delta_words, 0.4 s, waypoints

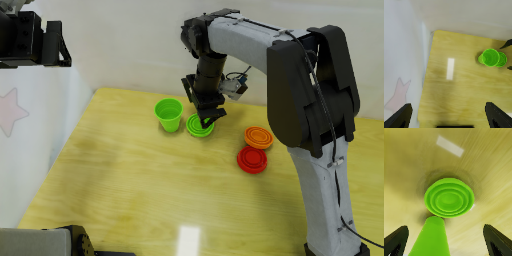R 6 527 421, -17 98 -6, 34 0 -94, 92. L -262 279 336, 3 89 45, 100 -3 -2, 92. Camera 594, -2 82 57, 100 2 0

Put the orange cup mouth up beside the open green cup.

R right 140 up 28 near 42 tipaway 7 ccw 10 tipright 26 open 1 L right 0
